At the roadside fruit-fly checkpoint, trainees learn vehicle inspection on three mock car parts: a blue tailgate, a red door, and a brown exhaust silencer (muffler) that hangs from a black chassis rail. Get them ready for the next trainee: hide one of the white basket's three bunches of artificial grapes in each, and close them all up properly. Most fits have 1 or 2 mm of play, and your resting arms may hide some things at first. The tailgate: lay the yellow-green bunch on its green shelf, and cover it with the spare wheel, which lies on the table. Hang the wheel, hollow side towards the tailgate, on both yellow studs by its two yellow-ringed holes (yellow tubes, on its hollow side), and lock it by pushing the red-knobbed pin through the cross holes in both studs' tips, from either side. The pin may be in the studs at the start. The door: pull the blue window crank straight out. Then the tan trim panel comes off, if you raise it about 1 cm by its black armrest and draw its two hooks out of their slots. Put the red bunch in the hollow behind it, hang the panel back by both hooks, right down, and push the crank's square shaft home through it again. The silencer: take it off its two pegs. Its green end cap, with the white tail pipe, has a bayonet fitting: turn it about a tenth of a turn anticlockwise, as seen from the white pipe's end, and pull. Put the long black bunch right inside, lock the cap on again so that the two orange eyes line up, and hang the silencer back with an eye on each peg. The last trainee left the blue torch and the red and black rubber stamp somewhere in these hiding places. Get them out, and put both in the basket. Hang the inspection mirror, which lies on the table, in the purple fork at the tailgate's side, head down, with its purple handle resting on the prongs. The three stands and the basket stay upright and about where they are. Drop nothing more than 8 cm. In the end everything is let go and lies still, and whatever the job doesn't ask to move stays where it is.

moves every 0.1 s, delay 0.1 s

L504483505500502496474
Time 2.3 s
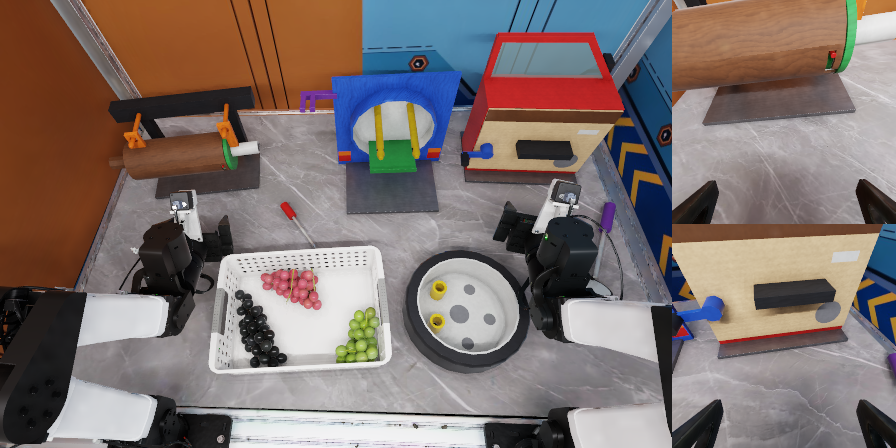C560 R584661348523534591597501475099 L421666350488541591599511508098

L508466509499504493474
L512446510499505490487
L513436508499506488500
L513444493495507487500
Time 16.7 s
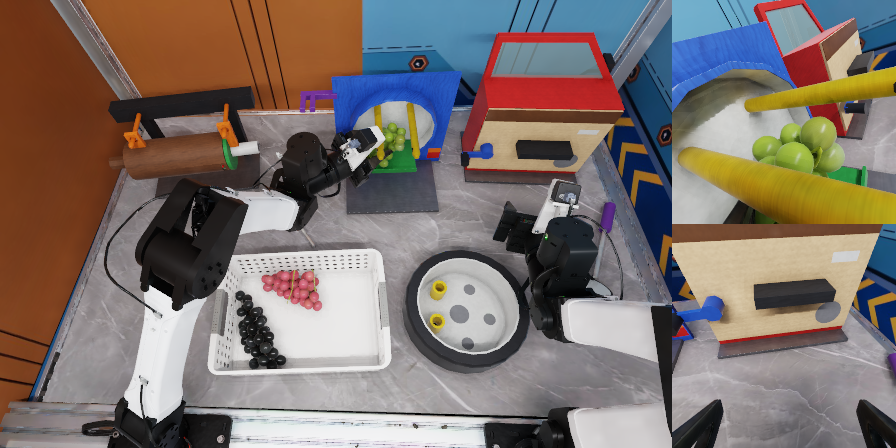C560 R584661348523534591597501475099 L516650384584503554548541422041

L503498503
L503496503
L503496503
L503496503
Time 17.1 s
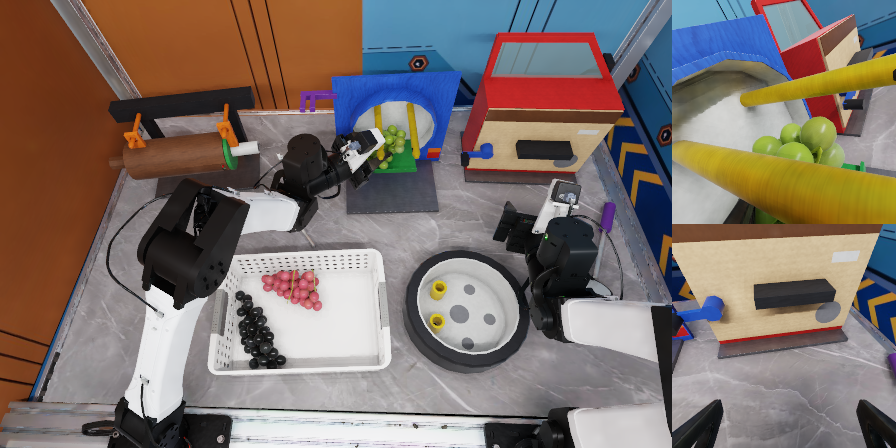C560 R584661348523534591597501475099 L517650384584503553548541422041

L503497502
L502500501
L501502500499501500516
L501502500500501500516
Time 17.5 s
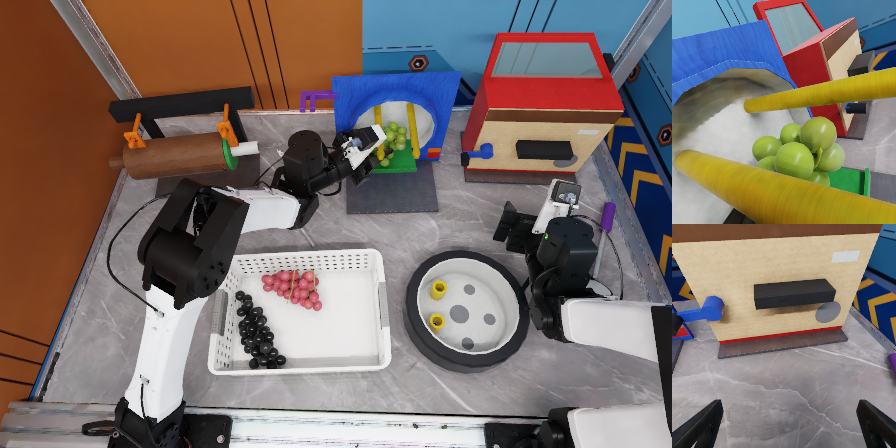C560 R584661348523534591597501475099 L517649385585503553547541422042

L501501500500500500515
hold
hold
hold
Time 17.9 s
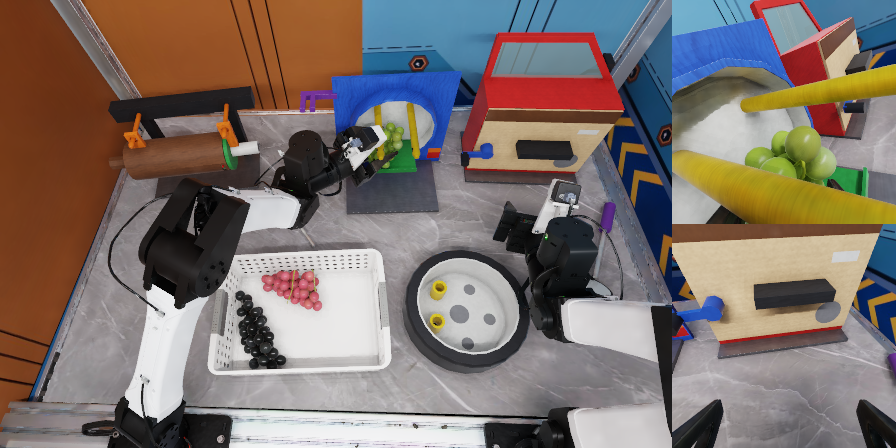C560 R584661348523534591597501475099 L517649385585503552547541422056

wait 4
L494498496
L487495493501500499500
L482496489
L478494486
L476488482
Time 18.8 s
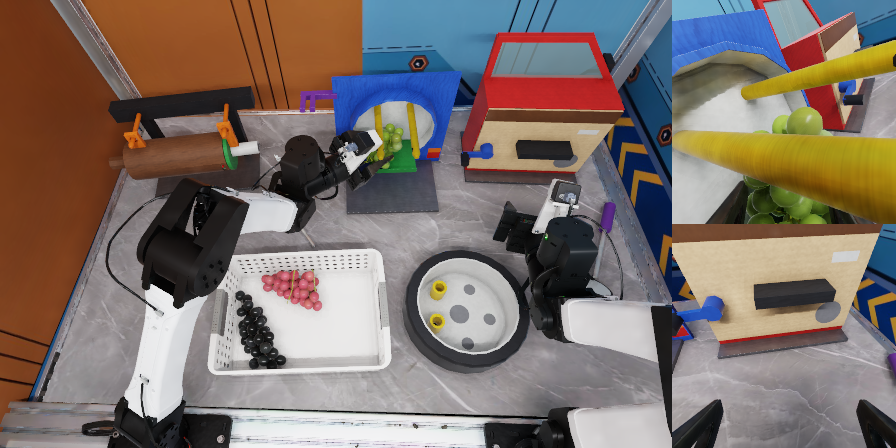C560 R584661348523534591597501475099 L515652384584504553548540422056

L473484481
L466481477503501499500
L463477473504502498500
L461478470505502498500
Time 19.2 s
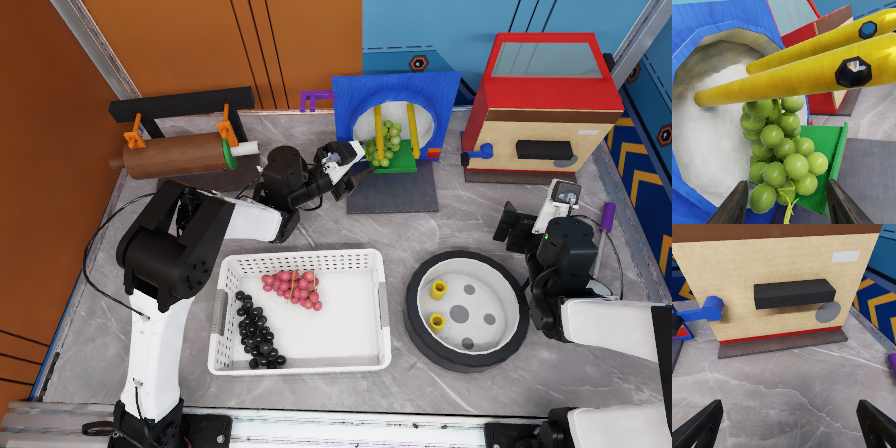C560 R584661348523534591597501475099 L505654379584507554548538421056

L461480469505503498500
L475482476505503499500
L489482484505503499500
L499481490505503498500
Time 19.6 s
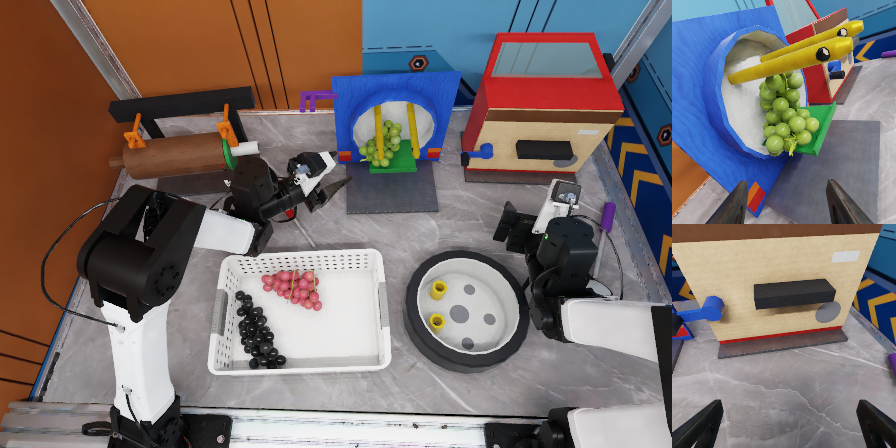C560 R584661348523534591597501475099 L494653373583507555549538422056

L500483492504503499500
L500485492504503499500
L501486492503503499500
L501487493503502499500
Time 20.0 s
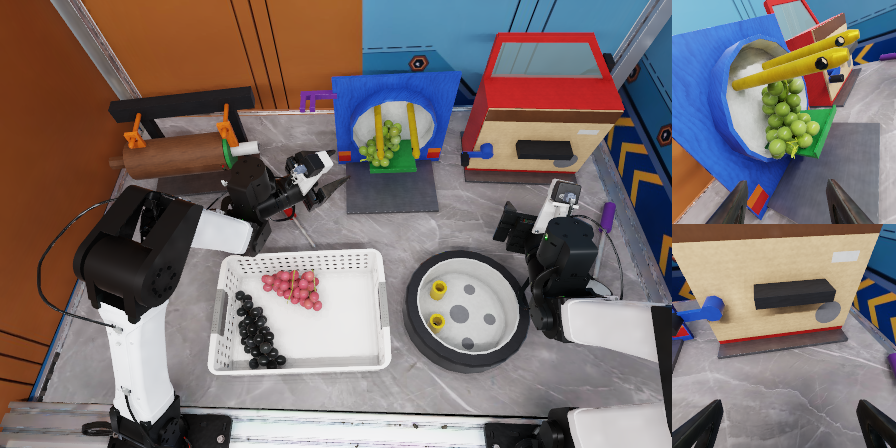C560 R584661348523534591597501475099 L493651372584505554548540422056

L500492495
L500498498
hold
L500503500
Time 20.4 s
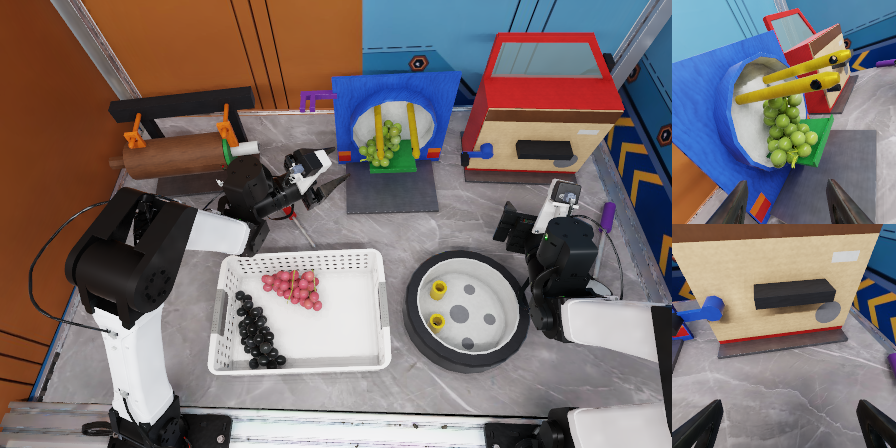C560 R584661348523534591597501475099 L493648371585503553547541422056

L500502500
L499503500
L499502501
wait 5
R494503502493498502460
R488507503486496503460
R484506501481495505466
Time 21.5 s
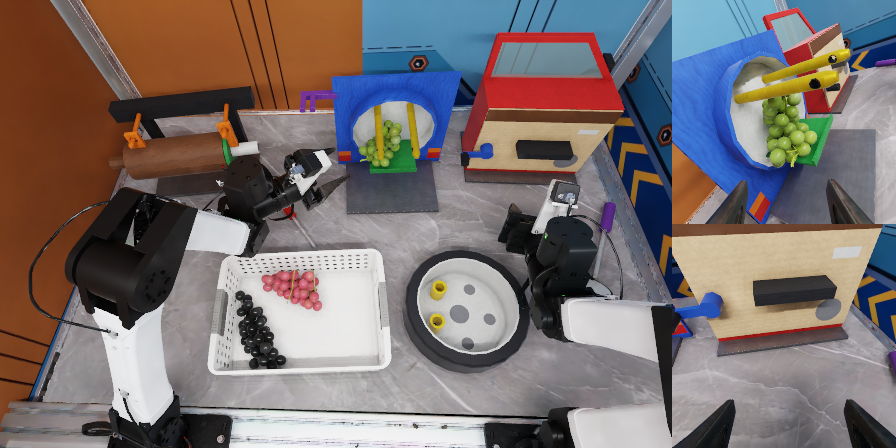C560 R584663349523539589597499475060 L493649370585503553547541422056

R481505496478495506487
R480508486474495507493
R481511477471496507500
R482509468470496507500
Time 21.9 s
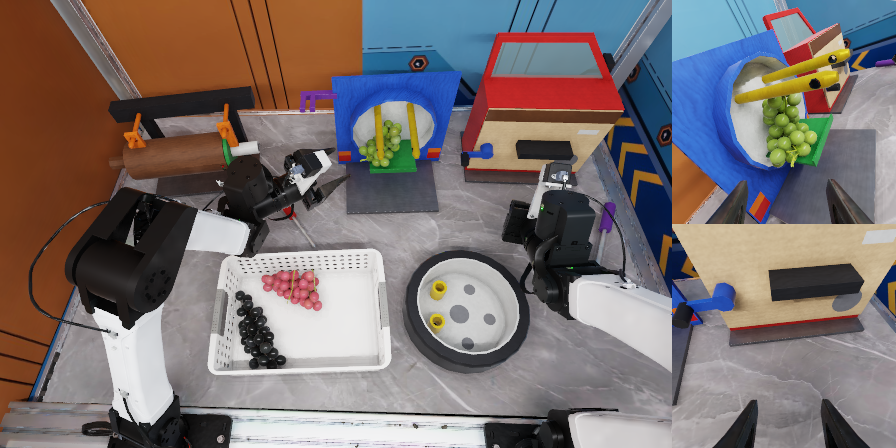C560 R579661350517555582598501480047 L493649370585503553547541422056

R483506461470497507500
R485501453469498506500
R485498448469498506500
R487495438468499506500
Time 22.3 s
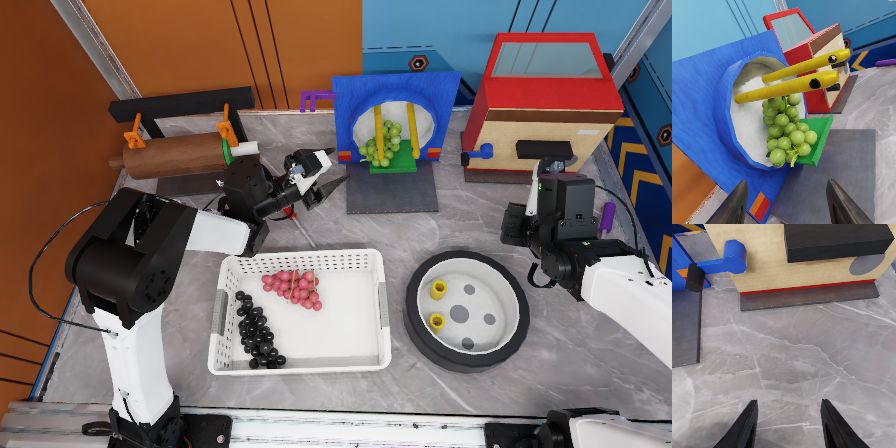C560 R575659341511574566598502482047 L493649370585503553547541422056

R488495430467499506500
R490498417464500505500
R491501407462501505500
R493512400459502504500
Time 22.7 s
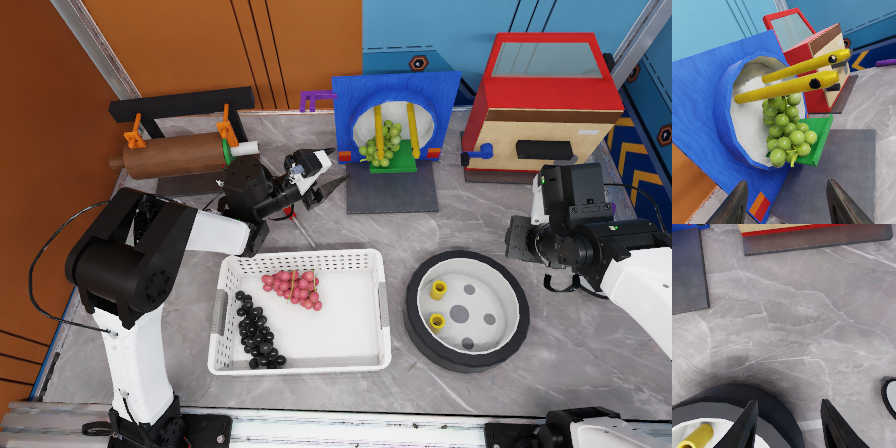C560 R572656327506588547599502483047 L493649370585503553547541422056

R495520396458503504500
R498516422468503503500
R499510447479502502500
R499504469488502501500
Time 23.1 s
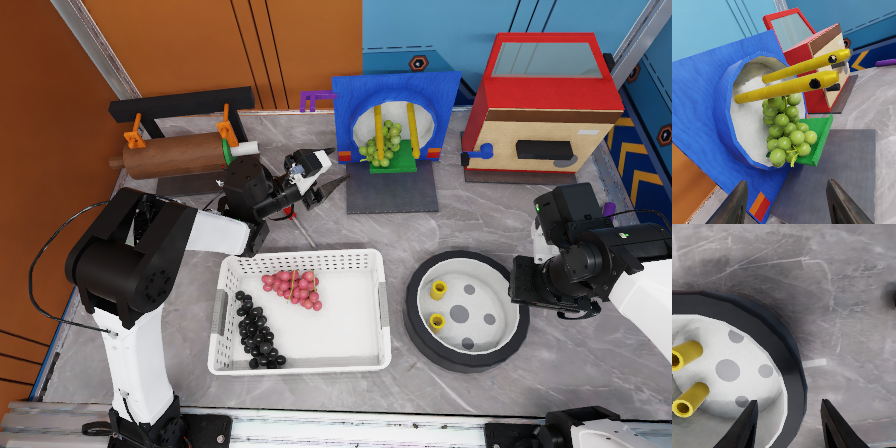C560 R570660303503599515598500481047 L493649370585503553547541422056

R499502480492501500500
R499502483494501500500
R500501485495500500500
R500501488496501500500
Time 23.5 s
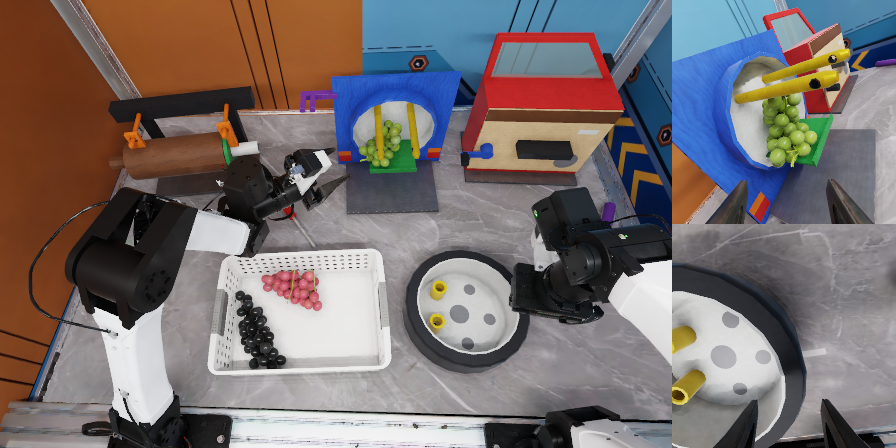C560 R569660301502599512598500480047 L493649370585503553547541422056

R500500492
R500501496
hold
hold
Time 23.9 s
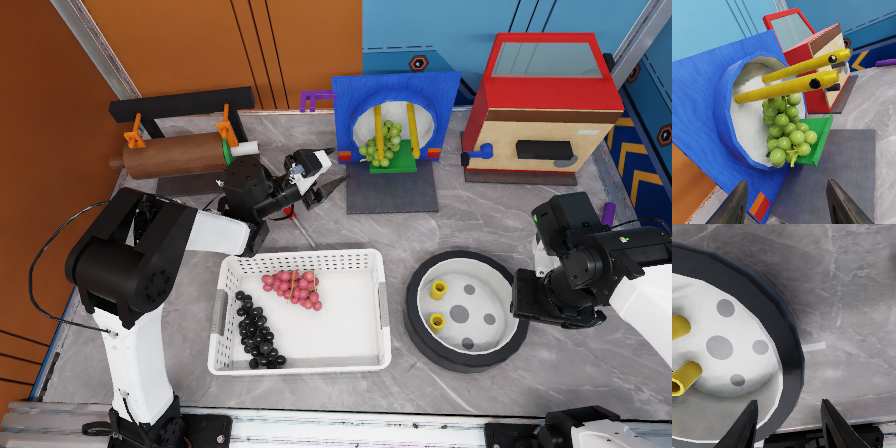C560 R569660298502600509598499479047 L493649370585503553547541422056

hold
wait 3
R501516503
R503533505
R503545506
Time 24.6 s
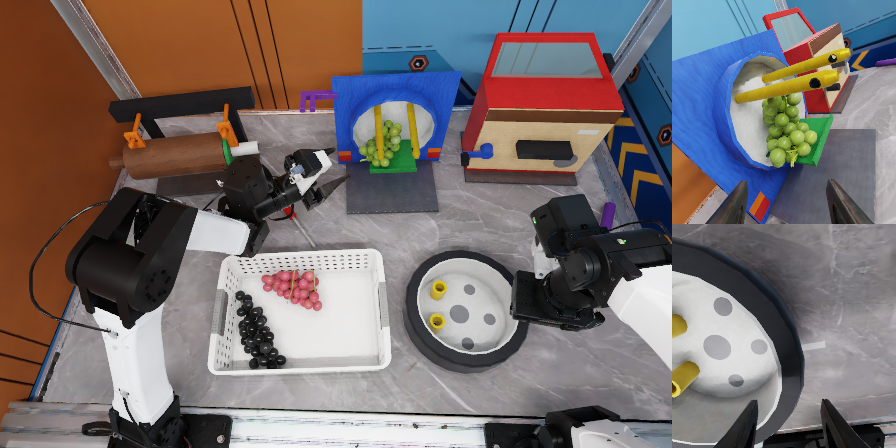C560 R569665297502600507598499479047 L493649371585503553547541422056

R502547512
R501530516504499500500
R500514517506499501500
R500502516506499501500
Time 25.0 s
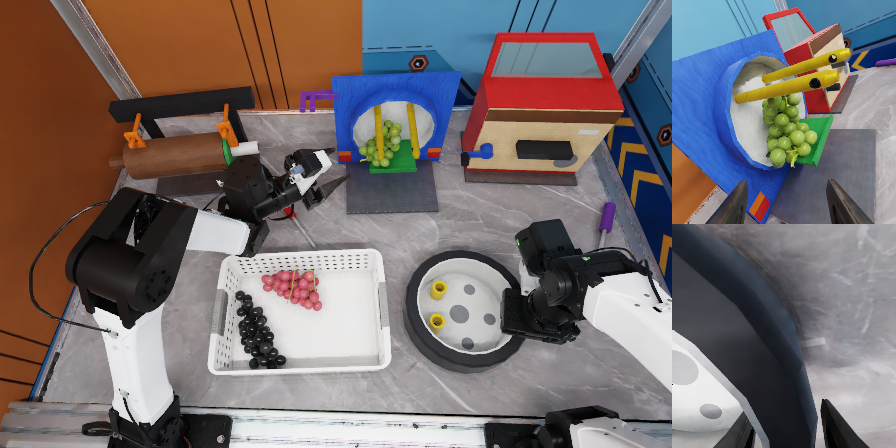C560 R570676296503600504598498479047 L493649371585503553547541422056

R501501511504499500500
R502501506
R502501504
R502501503
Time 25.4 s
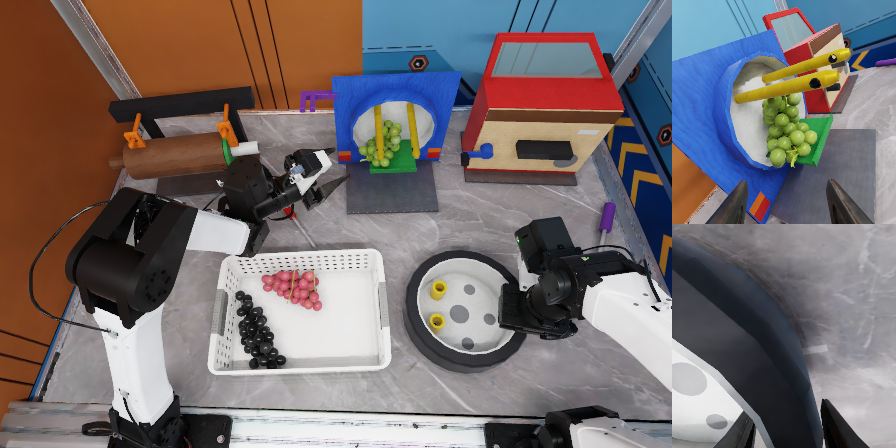C560 R569676299502600509598500480047 L493649371585503553547541422056

R502501501
hold
hold
R500500500499500500460
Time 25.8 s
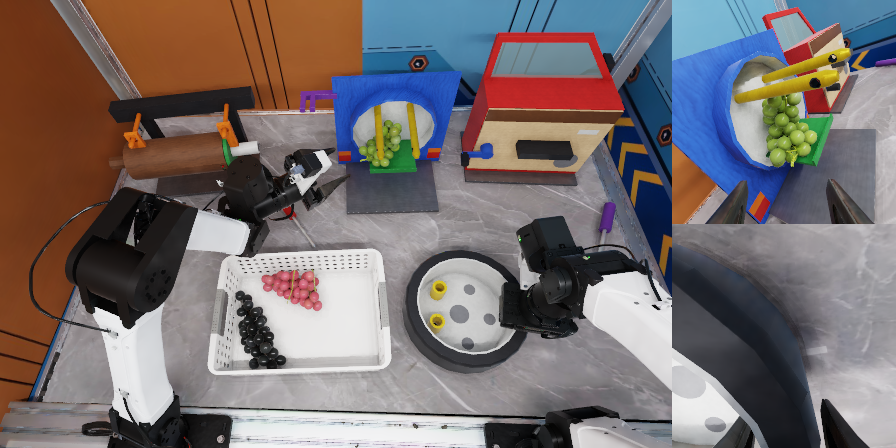C560 R570676299502600509598499480047 L493649371585503553547541422056

R500500500499501500460
R500500500500501500475
R499500501500501501476
R499500501500501501476
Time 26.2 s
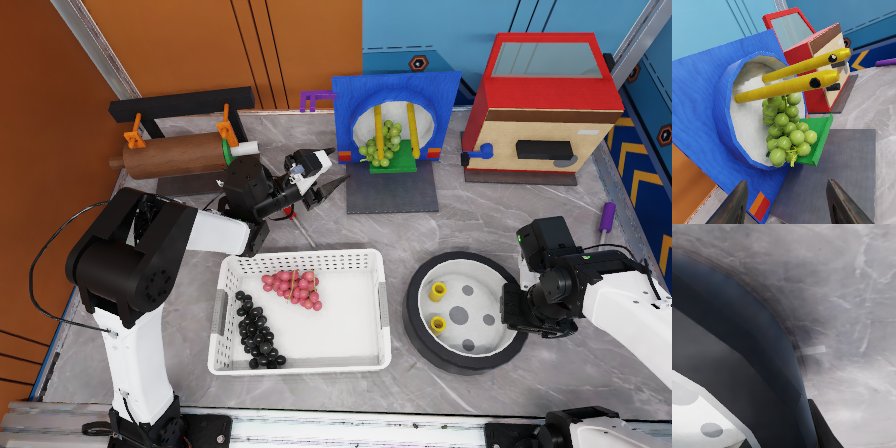C560 R570676299503600508598499481025 L493649371585503553547541422056

R499500501500501501476
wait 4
R499484500
R499469499499500501490
R497451502
R496440505501499502490
R489443507501491505490
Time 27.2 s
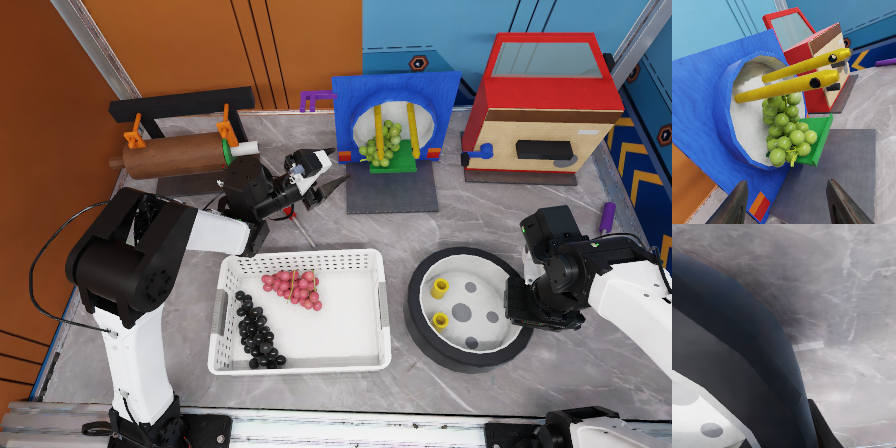C560 R570669300503600506598498481025 L493649371585503553547541422056

R482451506499484508490
R475468505497475512490
R469480507495470514490
R465491509496466516490
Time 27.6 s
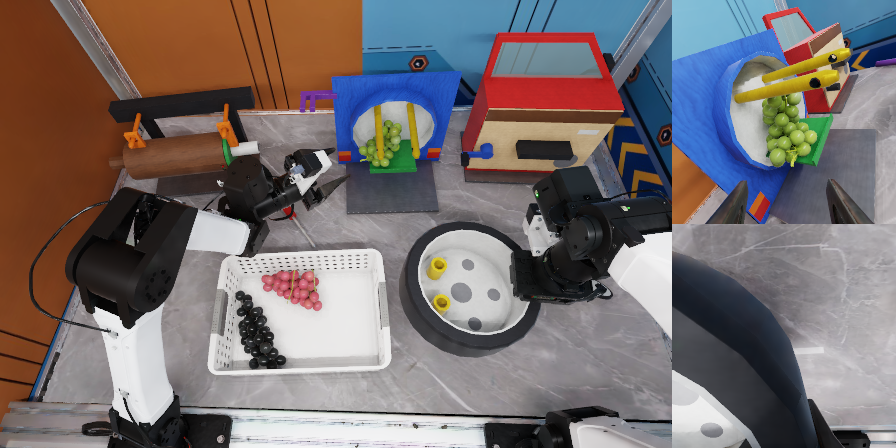C560 R567656305497600508600504493025 L493649371585503553547541422056

R462494513499465518490
R461494515502464520490
R459494518504464522490
R457493520507464523490
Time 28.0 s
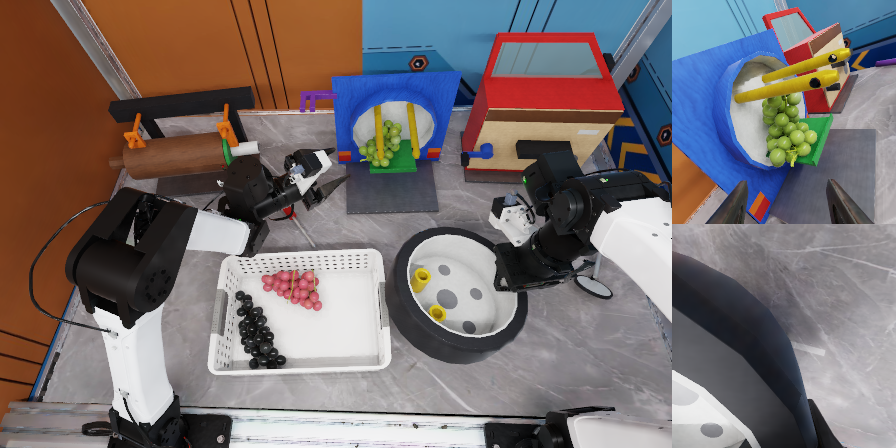C560 R559657310481598498595519526025 L493649371585503553547541422056

R456493520508464524490
R456492519509464525490
R456491519510465526490
R456491518511466527490
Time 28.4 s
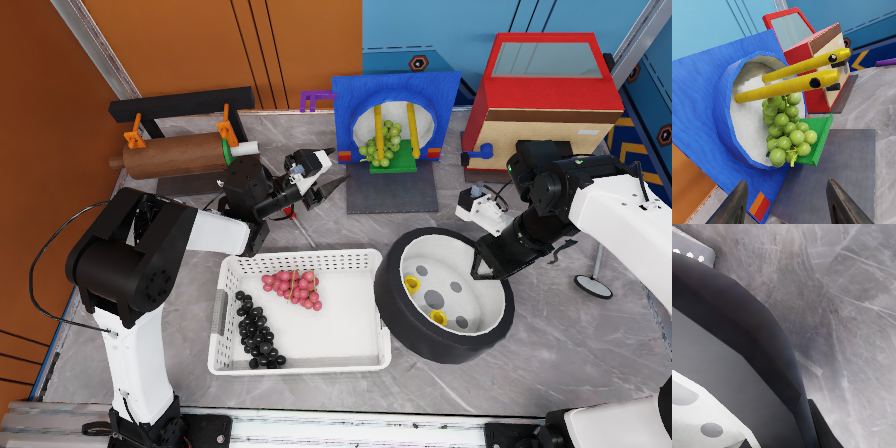C560 R550660317466594494577532555025 L493649371585503553547541422056

R456491517512466528490
R456490516513467529490
R457489516514468529490
R458488514515469530490
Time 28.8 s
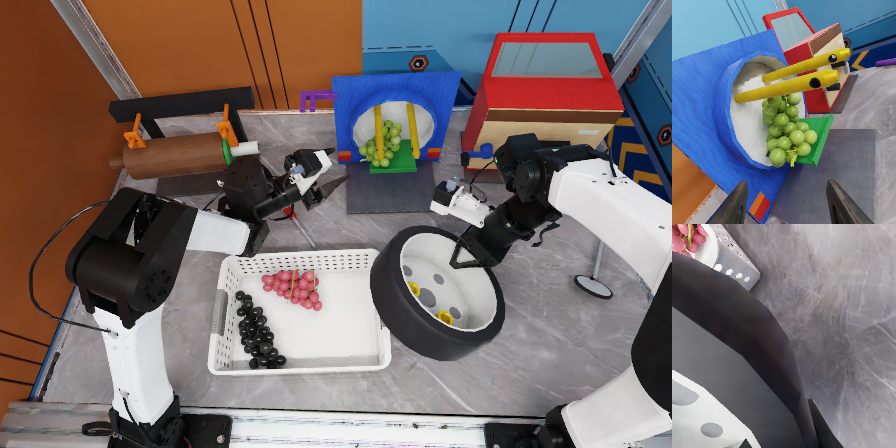C560 R542662323452587491554537575025 L493649371585503553547541422056

R459486513516470530490
R467485507512478524490
R475483501507486518490
R482482496503493513490
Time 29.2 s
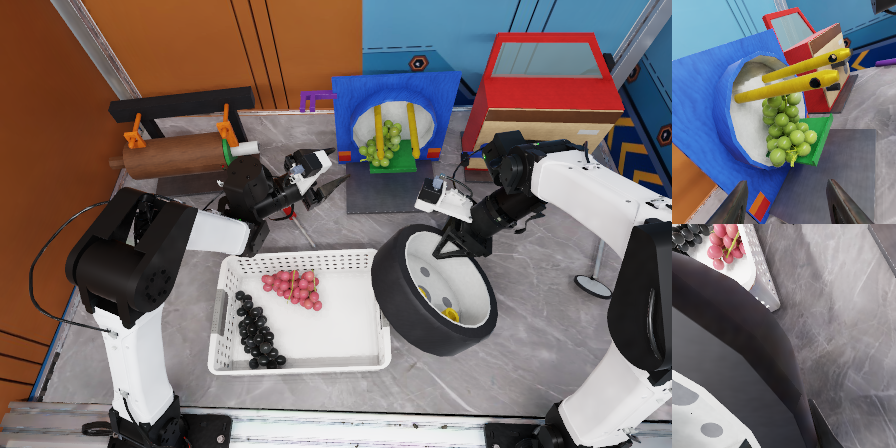C560 R535663328439579488526534590025 L493649371585503553547541422056

R485482495500496510490
R486484495499497509490
R487484495498498508490
R489486494497499507490
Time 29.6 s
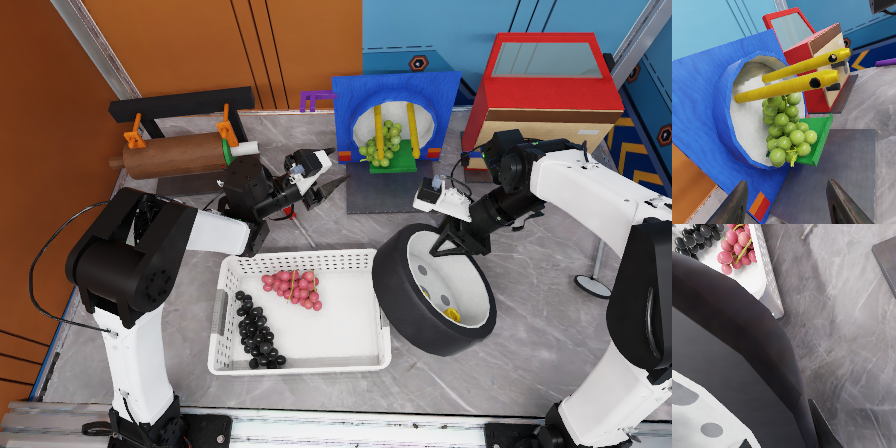C560 R533661329436576489520531593025 L493649371585503553547541422056

R492490493497500505490
R496494494497500503490
R498497496
R500498498
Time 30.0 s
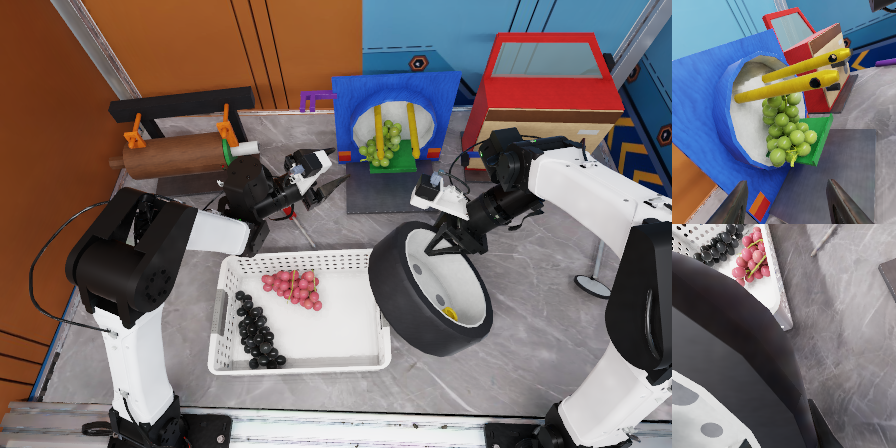C560 R531659327432572486518534592025 L493649371585503553547541422056

hold
hold
hold
hold
L509484488501503505540
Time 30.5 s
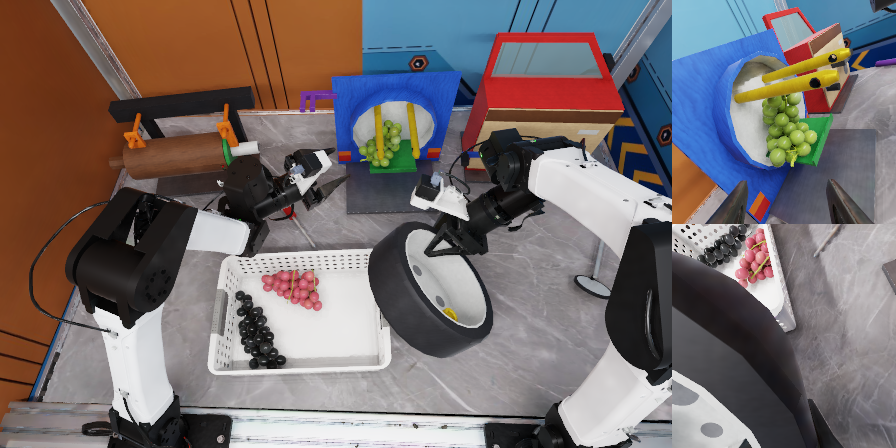C560 R531659327432572486518535592025 L493649371585503553547541422056

L518468475501506511540
L521452461503508515522
L521441449506510517500
L513452441505510518500
